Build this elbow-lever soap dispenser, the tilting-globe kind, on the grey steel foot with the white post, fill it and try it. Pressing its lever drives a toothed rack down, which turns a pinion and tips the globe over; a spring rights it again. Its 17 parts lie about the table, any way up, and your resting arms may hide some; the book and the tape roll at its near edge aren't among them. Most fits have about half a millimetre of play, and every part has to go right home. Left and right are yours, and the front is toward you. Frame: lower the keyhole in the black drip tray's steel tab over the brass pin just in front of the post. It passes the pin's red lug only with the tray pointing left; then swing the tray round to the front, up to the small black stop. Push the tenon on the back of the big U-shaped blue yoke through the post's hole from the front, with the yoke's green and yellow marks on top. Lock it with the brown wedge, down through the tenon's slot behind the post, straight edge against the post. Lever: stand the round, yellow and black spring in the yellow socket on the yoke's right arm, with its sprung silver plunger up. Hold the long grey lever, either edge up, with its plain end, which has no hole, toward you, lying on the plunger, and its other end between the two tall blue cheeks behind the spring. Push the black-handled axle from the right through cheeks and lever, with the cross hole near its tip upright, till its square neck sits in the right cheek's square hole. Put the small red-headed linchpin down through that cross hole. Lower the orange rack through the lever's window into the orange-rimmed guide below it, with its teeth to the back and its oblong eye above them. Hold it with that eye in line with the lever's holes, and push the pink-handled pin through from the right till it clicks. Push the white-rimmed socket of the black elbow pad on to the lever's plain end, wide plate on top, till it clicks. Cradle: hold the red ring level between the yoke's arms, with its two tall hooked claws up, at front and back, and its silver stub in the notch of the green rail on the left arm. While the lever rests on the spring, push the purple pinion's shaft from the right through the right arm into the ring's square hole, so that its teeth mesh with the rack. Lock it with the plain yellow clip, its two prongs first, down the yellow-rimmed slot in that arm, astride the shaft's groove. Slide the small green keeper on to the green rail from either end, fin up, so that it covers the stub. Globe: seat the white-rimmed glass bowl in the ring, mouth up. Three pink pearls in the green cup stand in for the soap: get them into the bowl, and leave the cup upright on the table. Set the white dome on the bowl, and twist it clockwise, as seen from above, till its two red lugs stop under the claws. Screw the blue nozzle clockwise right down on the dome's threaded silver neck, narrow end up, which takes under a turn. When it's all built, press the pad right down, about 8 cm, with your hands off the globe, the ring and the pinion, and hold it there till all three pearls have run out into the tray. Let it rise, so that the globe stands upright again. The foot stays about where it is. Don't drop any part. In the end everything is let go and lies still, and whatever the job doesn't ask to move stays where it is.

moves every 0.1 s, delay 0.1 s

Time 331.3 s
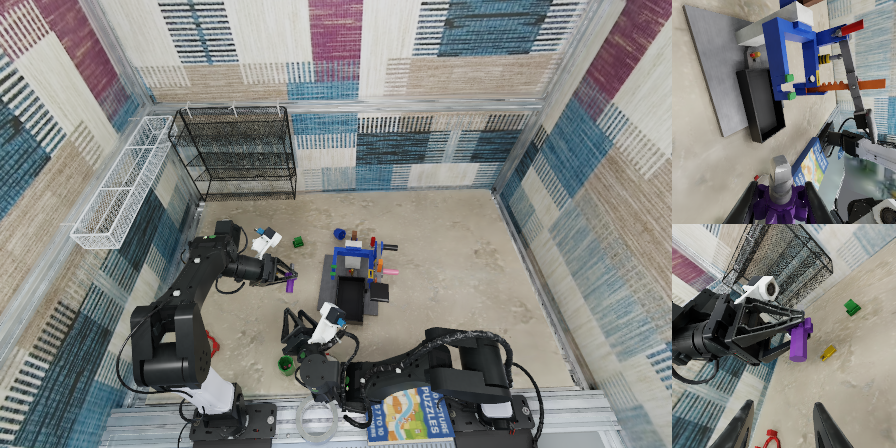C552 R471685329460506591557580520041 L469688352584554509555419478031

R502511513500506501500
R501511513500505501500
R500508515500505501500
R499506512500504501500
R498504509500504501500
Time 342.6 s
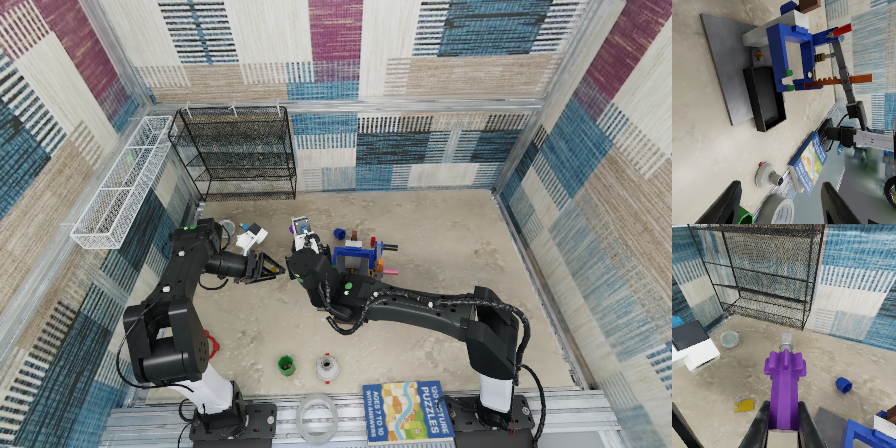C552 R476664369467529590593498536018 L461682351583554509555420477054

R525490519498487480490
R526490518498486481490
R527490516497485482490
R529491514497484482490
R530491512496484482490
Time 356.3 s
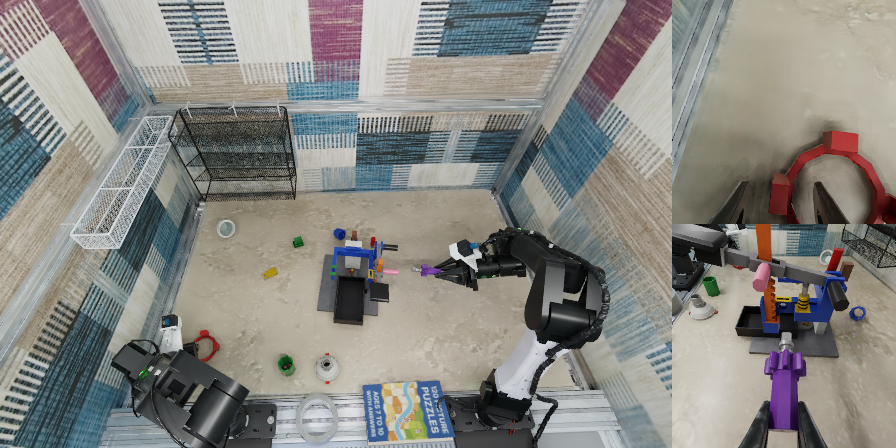C552 R562693359407535510511501599018 L393728320487580559598500521043

L499500500500500500460
L500500500500500500479
L500500500500500500491
L500500500500500500491
L500500500500500500491
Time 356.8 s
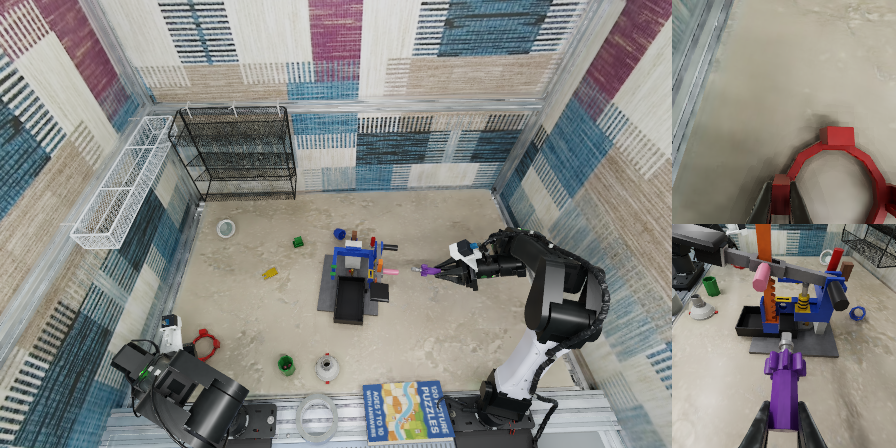C552 R562693359407535510511501599018 L393728320487580559598500521010

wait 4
R489510501 L499493500
R477520502500500498490 L498486501
R475522502 L498484501
R472518504 L497476502
R472512508505504500490 L498471502
R471507506505504501490 L507465497
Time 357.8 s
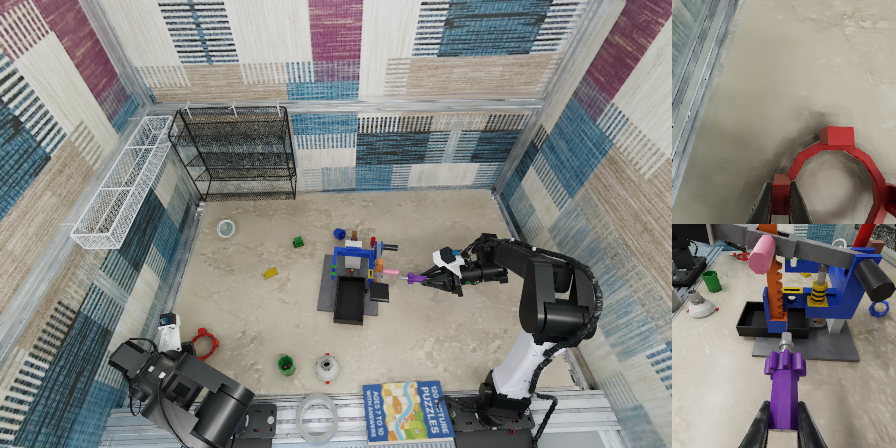C552 R553702358407536506508505600018 L393725320487580559598500521010

R473503507505503502490 L516460493
R485496511506504502490 L517471492
R494493511506504502490 L525476491499502497491
R499491509505503502490 L533480489498504496491
R500491506505502501490 L537476489499505497491
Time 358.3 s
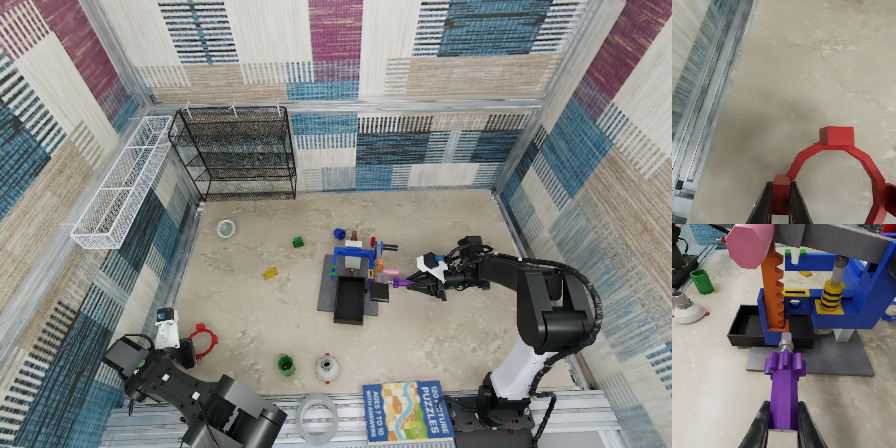C552 R545706358407536509511504599018 L399714318486580559598501521010

R500491503504501501490 L535468498499511499491
R500492502504501501490 L535466508498517497491
R500493501503501501490 L527472510498517497491
R500496500 L525472512498518497491
R500498500 L525471515498520498491
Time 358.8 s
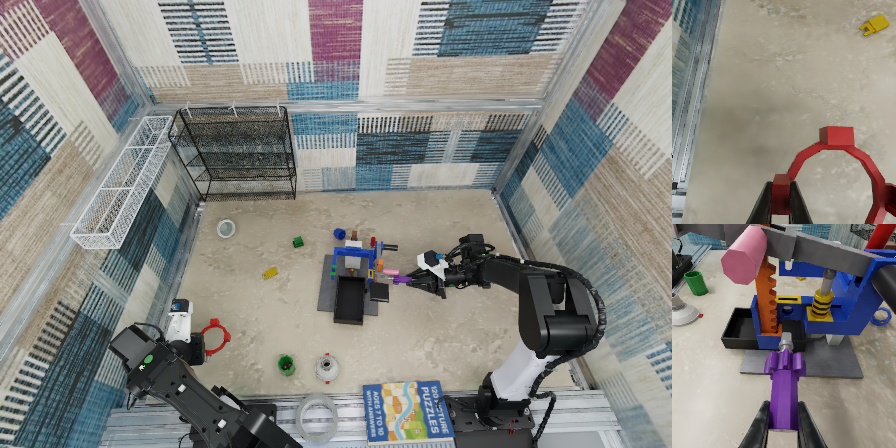C552 R545704359407535511512501599018 L408703319494580560600503506010

L520475513499517499491
L519472516500518500491
L521472517500519500491
L526467524500524500491
L527465526500525501491
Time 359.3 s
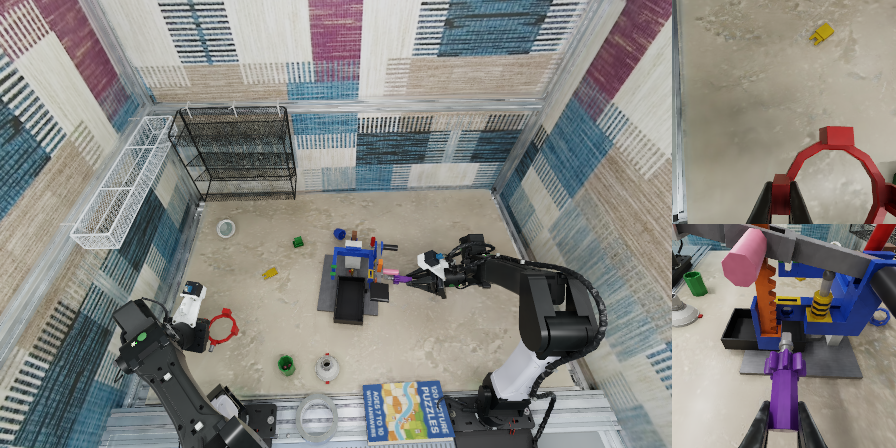C552 R545704359407535511512501599018 L416694326510581557598502481010

L519476516500517500491
L521478515500517500491
L524477517500519501491
L521479516500517501491
L522479518501517501491
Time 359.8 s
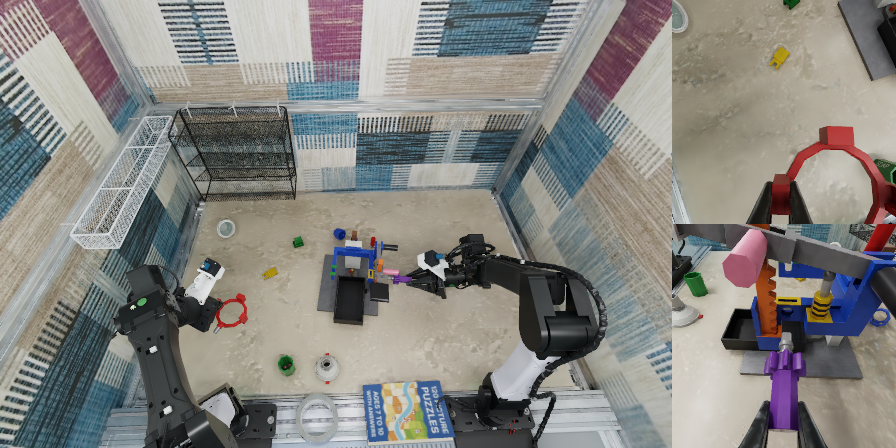C552 R545704359407535511512501599018 L425686335525582551589501455010

L525480518500518501491
L522482515500516500491
L524481517501517501491
L527482516500518501491
L526483515500516500491
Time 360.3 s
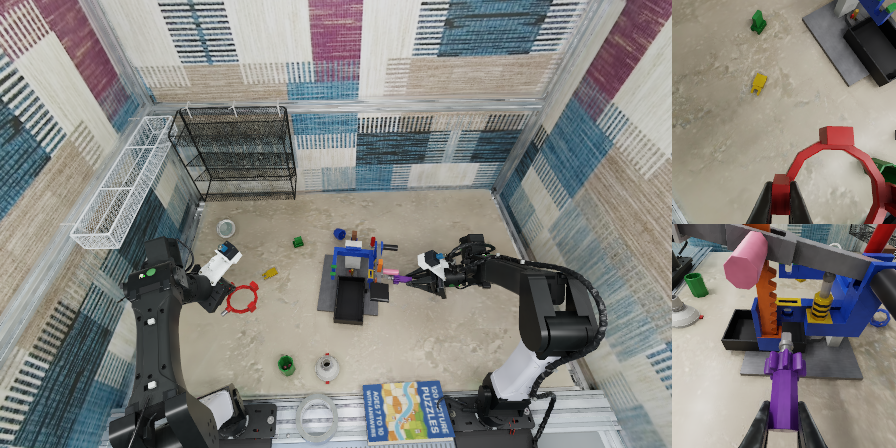C552 R545703359407535511512501599018 L433681343535583544577501437010

L529484516500517500491
L531486515500518500491
L530486513500516500491
L533487513501517500491
L535487512500517500491
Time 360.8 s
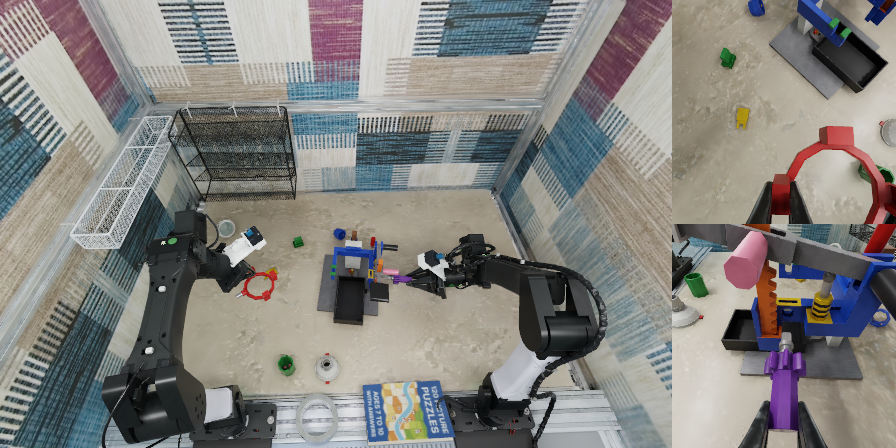C552 R545703359407535511512501599018 L445678351543584534561501420010

L534488511500517500491
L536489511500517500491
L537491509500517501491
L538491508500517500491
L540493507500517500491
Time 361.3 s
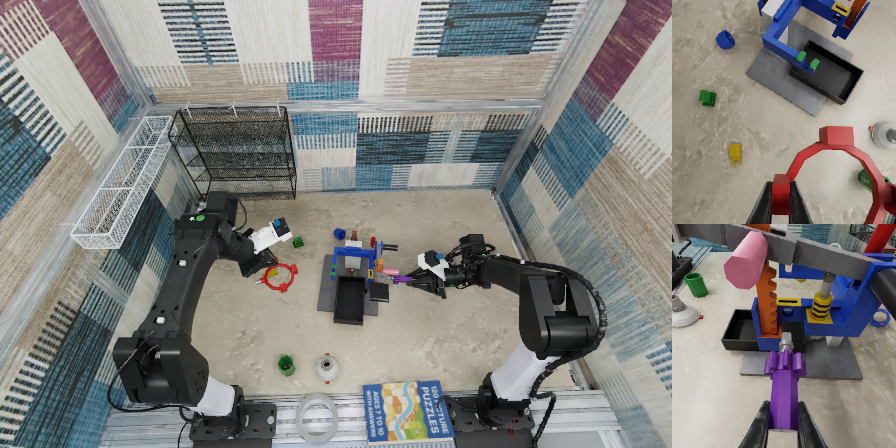C552 R545703359407535511512501599018 L462675357550584522538501408010

L540494506500517500491
L542494505500517500491
L543495504500517500491
L543497502500516501491
L544498501499516501491
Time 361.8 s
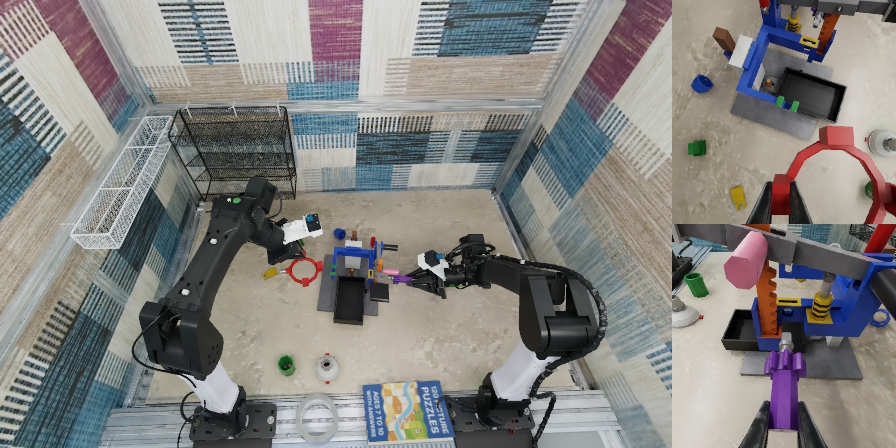C552 R545703359407535511512501599018 L477675361553584512519502402010

L531498499499512500491
L530500499499511500491
L532502498499512500491
L540502501500514500491
L533501499500511500491
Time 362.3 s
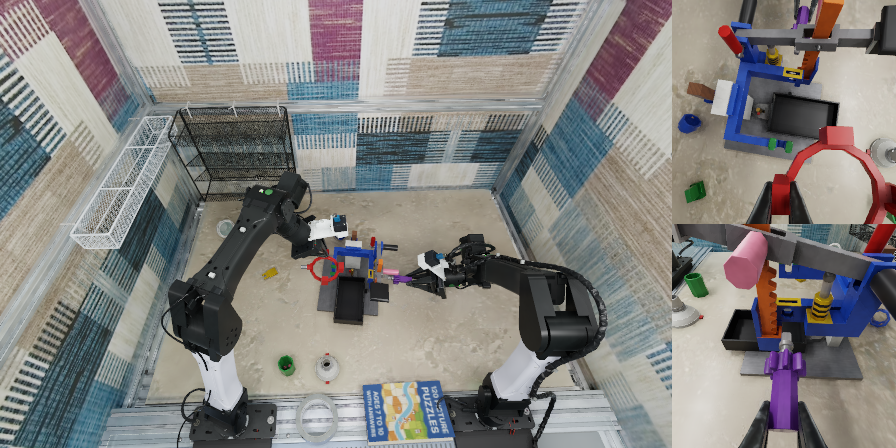C552 R545703359407535511512501599018 L492677363553585503503501400010

L526506507499508500491
L521509516499505500491
L521510523500504500491
L517518519499503500491
L512519511498503500491
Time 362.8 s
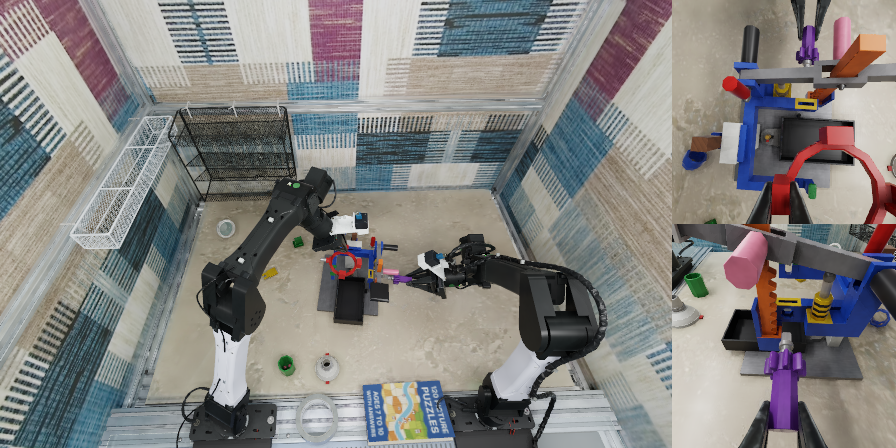C552 R545703359407535511512501599018 L504683371553585498494501400010

L508516508
L508512509
L507506507
L506505504
L504504502
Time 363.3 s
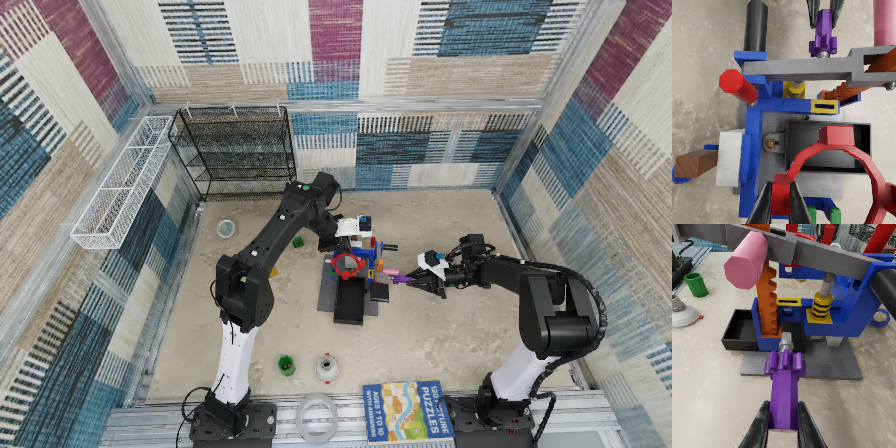C552 R545703359407535511512501599018 L505690373552585496493500400010

L503507499
L502509497
L502508496
L502505497
L502502497
